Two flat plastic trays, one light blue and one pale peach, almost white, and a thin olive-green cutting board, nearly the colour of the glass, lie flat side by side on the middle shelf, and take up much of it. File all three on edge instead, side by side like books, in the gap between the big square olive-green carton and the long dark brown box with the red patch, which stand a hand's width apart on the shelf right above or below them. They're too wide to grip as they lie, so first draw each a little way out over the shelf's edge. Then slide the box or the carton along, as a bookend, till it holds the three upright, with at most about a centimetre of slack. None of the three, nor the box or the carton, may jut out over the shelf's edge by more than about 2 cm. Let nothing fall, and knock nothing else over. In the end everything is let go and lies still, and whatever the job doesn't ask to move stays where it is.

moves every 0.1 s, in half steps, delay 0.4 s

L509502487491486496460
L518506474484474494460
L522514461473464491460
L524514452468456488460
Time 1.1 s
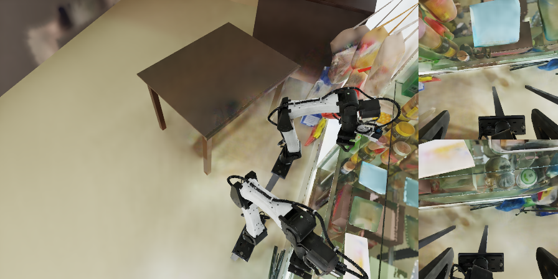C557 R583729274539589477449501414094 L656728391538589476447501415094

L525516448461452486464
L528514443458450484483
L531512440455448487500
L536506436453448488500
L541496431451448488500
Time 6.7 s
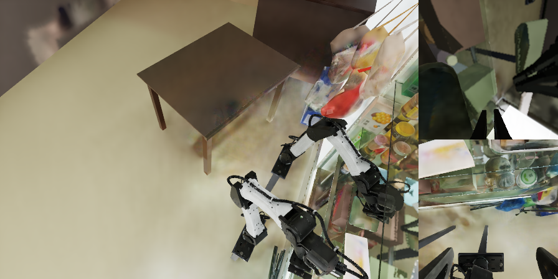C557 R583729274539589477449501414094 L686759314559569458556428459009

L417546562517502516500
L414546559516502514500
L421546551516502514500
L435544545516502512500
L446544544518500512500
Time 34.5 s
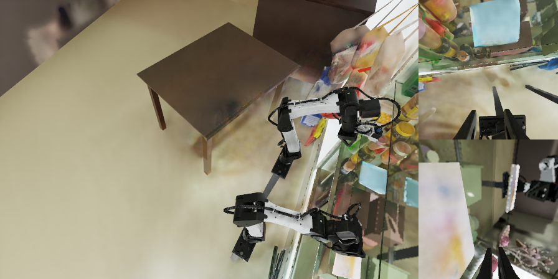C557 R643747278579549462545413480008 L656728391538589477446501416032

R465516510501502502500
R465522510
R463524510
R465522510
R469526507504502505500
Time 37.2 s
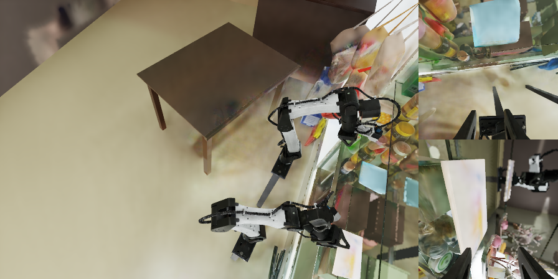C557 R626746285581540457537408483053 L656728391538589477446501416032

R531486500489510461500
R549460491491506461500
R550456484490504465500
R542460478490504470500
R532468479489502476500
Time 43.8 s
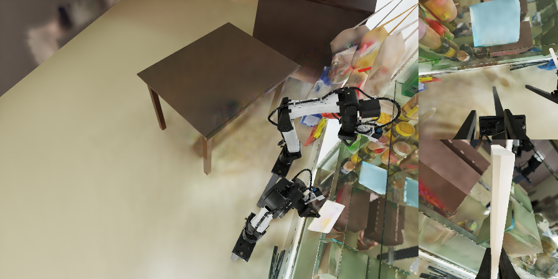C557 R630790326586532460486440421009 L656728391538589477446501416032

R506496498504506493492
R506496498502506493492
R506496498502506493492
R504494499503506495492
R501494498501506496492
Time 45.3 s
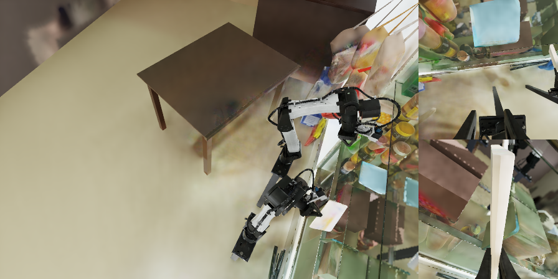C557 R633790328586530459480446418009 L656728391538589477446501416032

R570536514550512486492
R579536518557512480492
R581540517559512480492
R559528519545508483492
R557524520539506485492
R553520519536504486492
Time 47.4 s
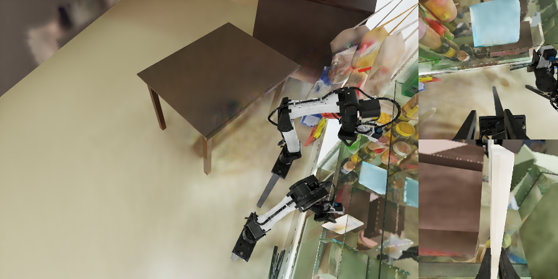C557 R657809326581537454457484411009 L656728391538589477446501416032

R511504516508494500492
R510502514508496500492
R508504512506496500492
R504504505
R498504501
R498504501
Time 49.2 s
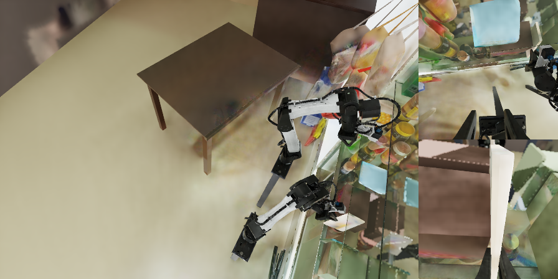C557 R659809328582538458459488410009 L656728391538589477446501416032

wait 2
R482502503500502500500 L514502492501510489500
R467502507500504500500 L529504484504522478500
R440506508497502513500 L539512477508532469500
R416510511496500524500 L544518471510538462500
R419472501499496527500 L544516471510538460500
R434430493505496526500 L546512473510536460500
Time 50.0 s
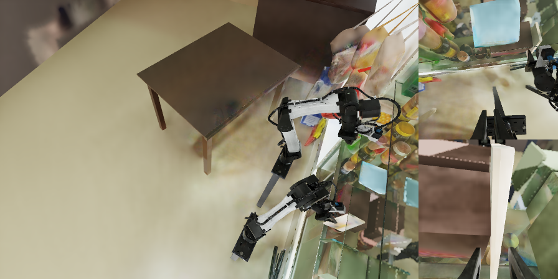C557 R659810328582539458459488410032 L656728391539589476446502416008

R449416489508496521500 L543506476509532464500
R452422482509496525500 L543504474509530466500
R446438469507494531500 L541504474511530466500
R441446460506494536500 L541504474511530466500
R443442451507496531500 L541500476511528466500
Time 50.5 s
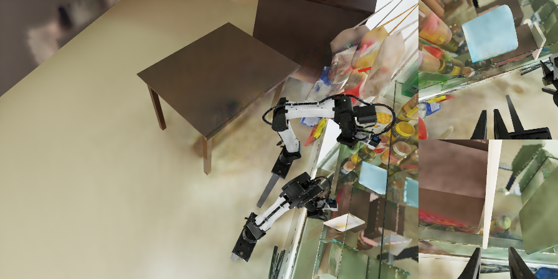C557 R647807331578549461465482408032 L661734387548583472432515429008

R445440449508498529500 L543496476513526465500
R448438448507496527500 L545492473513526465500
R461454463506496521500 L536492480510520470500
R463450464507496517500 L538490481510518470500
R462446461507496517500 L540490479510518470500
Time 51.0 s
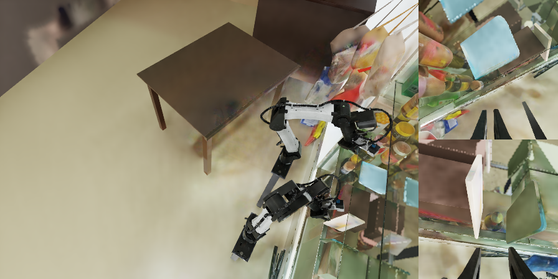C557 R641791326571561466469485406032 L666737383554578468424529442008

R459432447508498514500 L545490475512522468500
R471438462506496509500 L538490479509516473500
R465442464506496509500 L544492478511516472500
R458448460508496512500 L547496475513516472500
R450438447509498512500 L554498471514518469500
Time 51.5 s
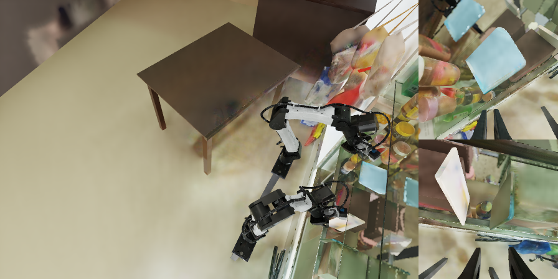C557 R633783316562572469469486406032 L671737379560572466422543454008

R463442463508496506500 L546498477510514475500
R460442467508494506500 L548498477509512471500
R452446468507494511500 L551498474509512466500
R444436455509496512500 L557502468511514464500
R457444470508496506500 L549498474509512471500
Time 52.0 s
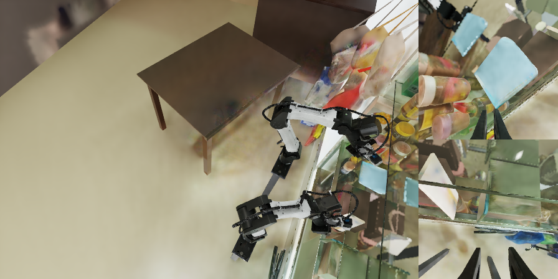C557 R627774306557577471467489406032 L677737376565566464424556466008

R452444476508494506500 L551496474508510467500
R444448476508494508500 L552500471509512464500
R436436464508496508500 L557510466510512462500
R450442476507496502500 L548504472510510468500
R445444482507494504500 L549504474512510468500
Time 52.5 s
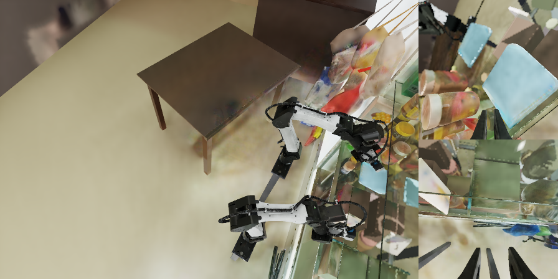C557 R620765298552581474466491406032 L684739372571559461430567475008

R439448481508494506500 L548506472514510467500
R432436471508498506500 L552524469518512466500
R446444486507494502500 L541520474515510473500
R445446490506494500500 L534514480518510476500
R441448487507496502500 L528510482521510480500
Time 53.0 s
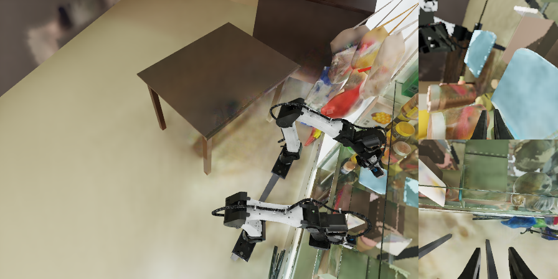C557 R612756291546585476464494407032 L692743367576552460439577484008

R432436477506500500500 L526522482526512482500
R447444490 L519522486522508488500
R445450494506496498500 L514514490522508490500
R443454497506498500500 L510506491523510494500
R441448489506502500500 L510504491524510496500
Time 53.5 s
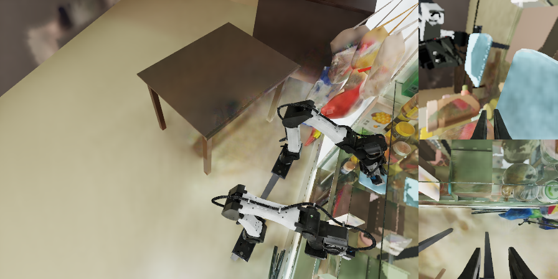C557 R602747283542588477458496409032 L697750363577550460445584498008

R451452495506498500500 L510502491524510498500
R459466503506496500500 L516494489520508497500
R467474507506496500500 L521492486516506498500
R474478509504496499500 L523494485512504499500
R478476510 L522494488510504497500
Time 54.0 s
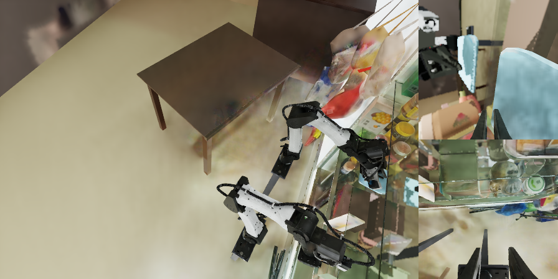C557 R592736276540588475451498413032 L698754362575554462447584513008

R482480509501496496500 L518494489508504498500
R484480509 L516492489506502498500
R488480508501498496500 L516492489506502498500
R488478508 L516492489506502498500
R490480509 L514494490506502498500
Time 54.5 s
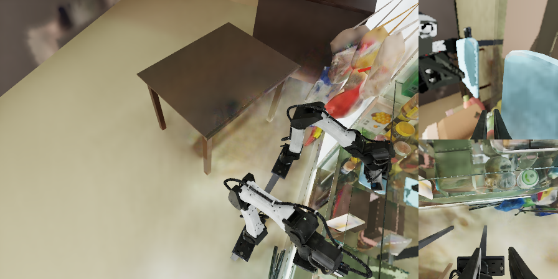C557 R587733273538590476449499414032 L701753360574556463447583521008

R492486510501496496500 L510496491
R497488513501494496500 L509496494
R500490515501494496500 L507496494
R500488515500496494500 L507496494
R500488515498496494500 L507494494
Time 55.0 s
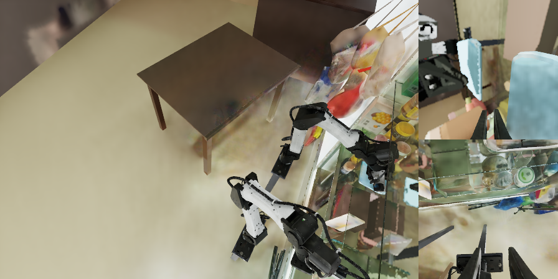C557 R584731272537590476447499415032 L704753359574557464448582523008

R500488515498496494500 L507494494
R497488513498496494500 L505496496
R497490511498498494500
R498492509
R499496504
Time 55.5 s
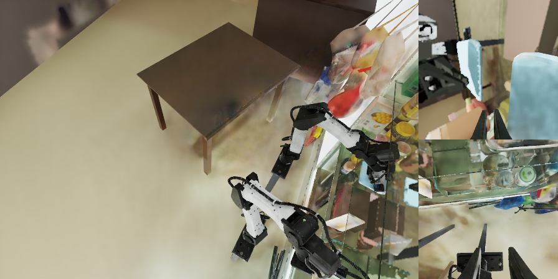C557 R584731272537590477448500415032 L704753358573558464448582524008

hold
hold
hold
L503510497504500507500
L505522496508500514500
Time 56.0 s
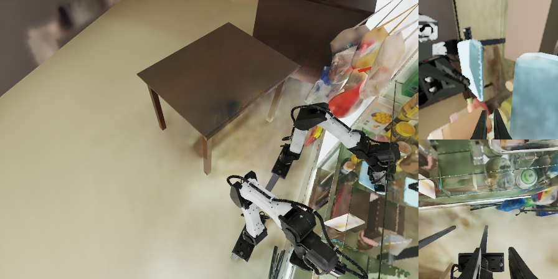C557 R583729274539589477449501414032 L704752358574558465448582525008

L511532495510500522500
L512542497512500528500
L504552499514500529500
L495560505514500529500
L477558515514500529500
L468550519512500530500
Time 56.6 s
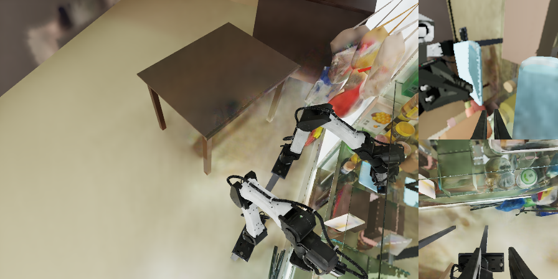C557 R583729274540589477449501414032 L707754357570563466444578527008

L455536525511500526500
L444536532511500526500
L433540537510500522500
L420542543508500521500
L417542544507500519500
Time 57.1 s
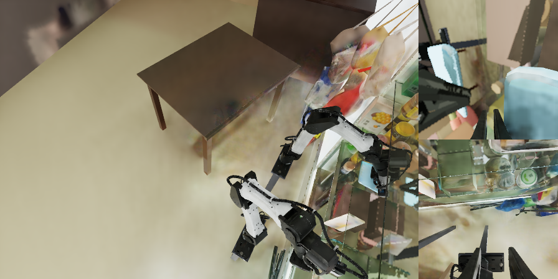C557 R583729274540589477449501414032 L707761357562573471434568532008

L420542543507500517500
L435542534507500517500
L442540530507500517500
L478516512499500502500
L508492498491500488500
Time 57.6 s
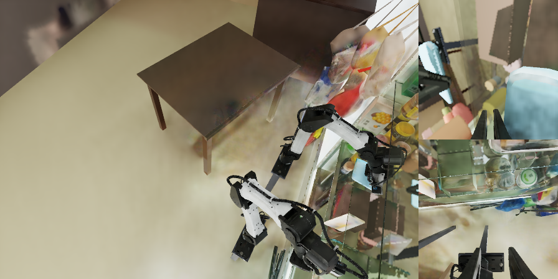C557 R583729274540589477449501414032 L700761360559576472432565533008

L506458498484500473500
L500426500478500458500
L471418514477500452500
L452418523477500452500
L445438527478500458500
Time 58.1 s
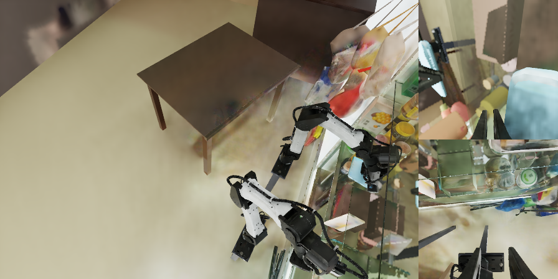C557 R583729274540589477449501414032 L698761362560574471433567533008

L464460518486500471500
L469474515490500480500
L471484514492500488500
L465490518495500489500
L465490518495500491500
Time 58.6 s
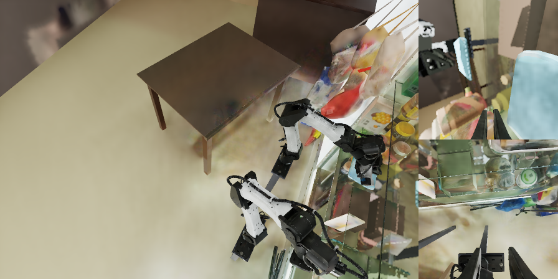C557 R583729274539589477449501414032 L690749365575555464451584524008

L469498517496500495500
L473506514
L473514514
L473518514501500502500
L473520514
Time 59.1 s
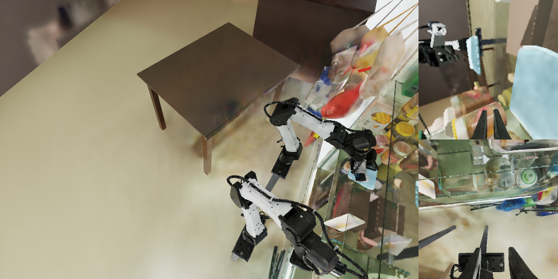C557 R584729274539589477449501414032 L686744367579547461458588521008

L473520514
L478520510
L484520509
L488522508
L489522507
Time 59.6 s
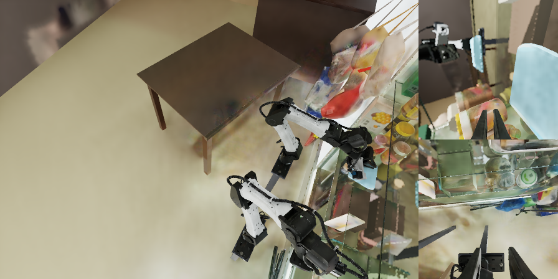C557 R584729274539589477449501414032 L682742369581544461460590520008

L489522507
L489520507
L491516506
L497506503
hold
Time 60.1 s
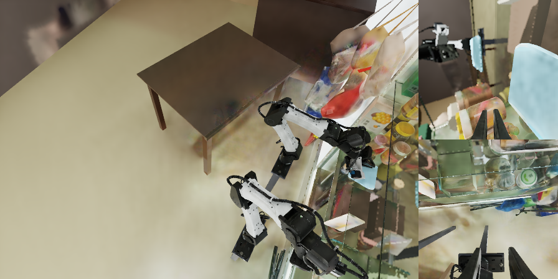C557 R584729274540589477449501414032 L681741369580544461460590520008

hold
hold
hold
hold
hold
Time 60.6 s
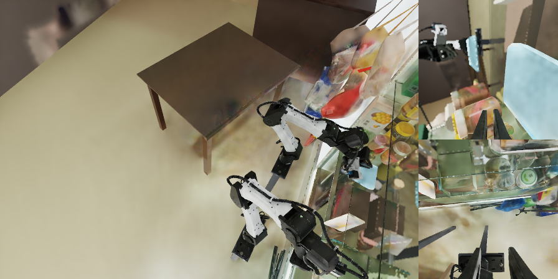C557 R584729274540589477449501414032 L680744370580546461459589520008

L490500517499484498540
L478502535501468496540
L459500548500456494534
L447500558500448492513
L440502562496444486507
L434508564493444483500
L443526557490442480500
L454540550485440477500
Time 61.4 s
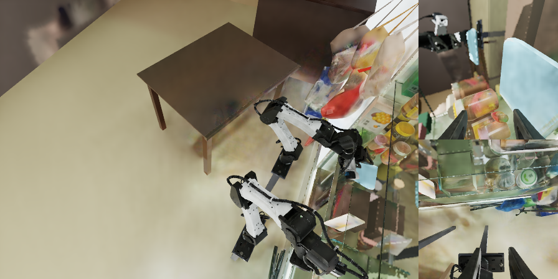C557 R584729274540589477449501414032 L676744372584543468461590518053

L464544527485446475500
L466542505484456473500
L486530487493468475500
L503522481499478475500
L512502492495482481500
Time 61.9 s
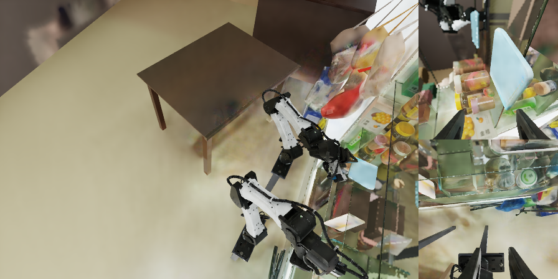C557 R584729274540589477449501414032 L662747375593533484468595507059

L521486492488488480500
L528478495488490480500
L536482496492492479500
L538480494494494479500
L528476490493498483500
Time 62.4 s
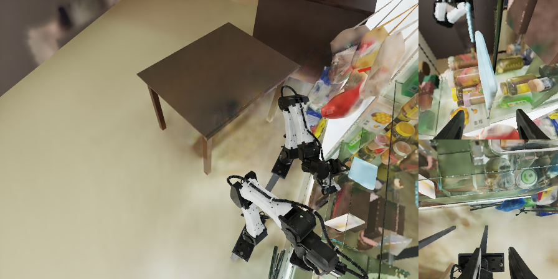C557 R584729274540589477449501414032 L658758371597523498477597507059

L522480488494500487500
L518484489495502491500
L519494493498500492500
L517498493
L514500492501502496500
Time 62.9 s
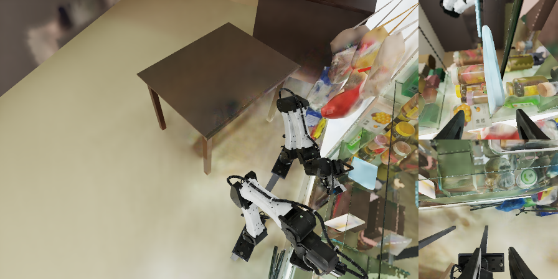C557 R584729274540589477449501414032 L664758372599513502487599504059

L514500492501502496500
L515504494
L511502493
L509496494
L504494493
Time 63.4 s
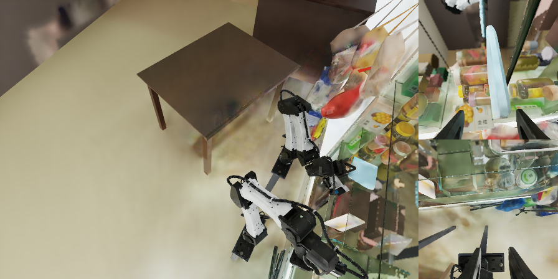C557 R584729274540589477449501414032 L666758372599510504490599505059

L504498493
L504500493
L504500493
L503500495
hold
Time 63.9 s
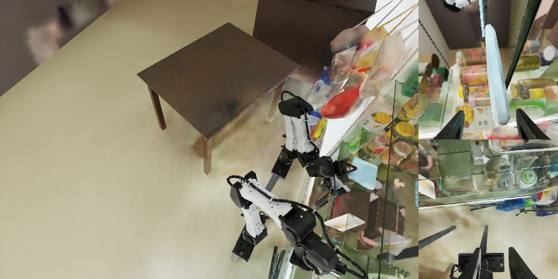C557 R584729274540589477449501414032 L668758372600509504491599505059

hold
hold
hold
L500500500502500499460
L500500500502500499460
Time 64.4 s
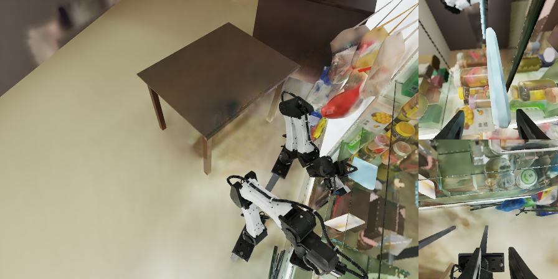C557 R584729274540589477449501414032 L668758371600508503491600505059

L500500500499500498460
L500498500499500498480
L500498500498500499490
L500496500498500499490
L500496500498500499490
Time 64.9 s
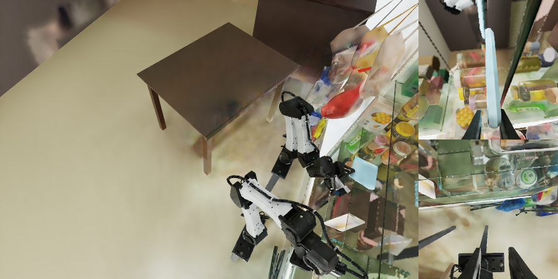C557 R584729274540589477449501414032 L668758371600509503491599506016

L485494514505496503490
L471492529512492505490
L447478527501498504490
L432468517488502501490
L432462494476512502490
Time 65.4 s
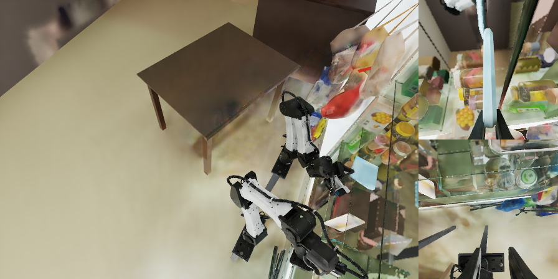C557 R584729274540589477449501414032 L668759371600508502492599506011

L440458479469514502490
L446462469466518505490
L449466464464520506490
L448468460461522509490
L447466458459522511490
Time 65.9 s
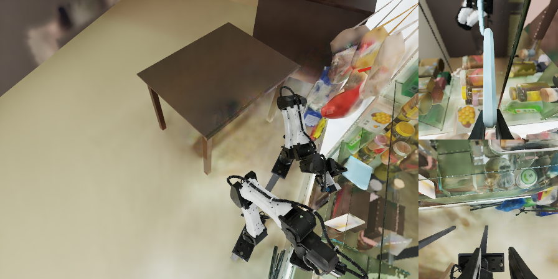C557 R584729274540589477449501414032 L657754370599510491490600501011

L445464457459522515490
L440466456459524517490
L435470460460526521490
L429476461463528525490
L425478462464526528490
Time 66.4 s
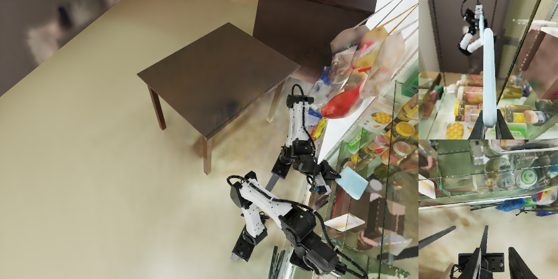C557 R584729274540589477449501414032 L646752360595512471483598487011

L426480464465526530490
L431492467466520534490
L436500470467518538490
L446510469466510542490
L454518469465506547490
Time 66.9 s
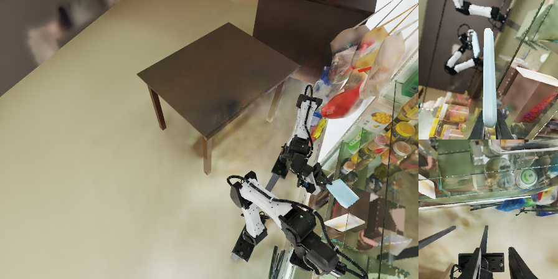C557 R584729274540589477449501414032 L630748348582516445463588471011

L469536471466496549490
L479546470462490552490
L490556472462484552490
L501568475464480551490
L510552483471480539490
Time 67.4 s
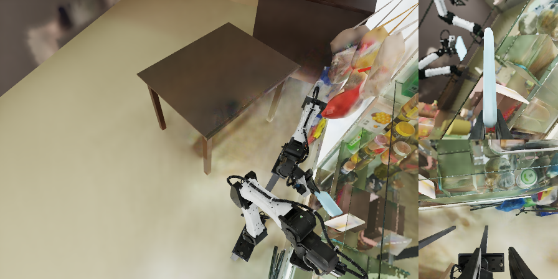C557 R584729274540589477449501414032 L618754341570525433441573466011

L516552483473478537490
L518550483472476533490
L522556483475474532490
L516536489479480522490
L516522489478482518490
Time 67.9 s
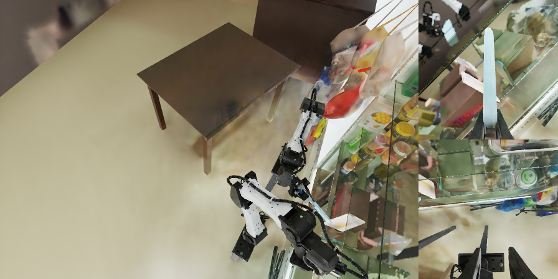C557 R584729274540589477449501414032 L617768336566536434427551454011

L518516491479482516490
L523522494485480512490
L522520498488482509490
L518514499488484508490
L516508500488486508490
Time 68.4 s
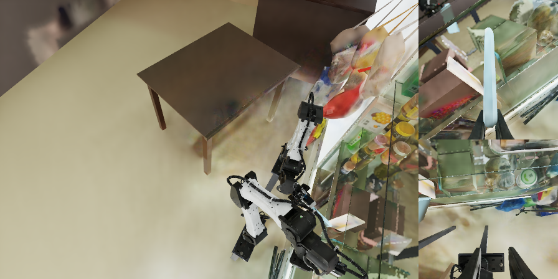C557 R584729274540589477449501414032 L619779334567542438425537445011

L516508500489486505490
L517508502491488505490
L515510502493488504490
L515506502492488502490
L511502501492490500490
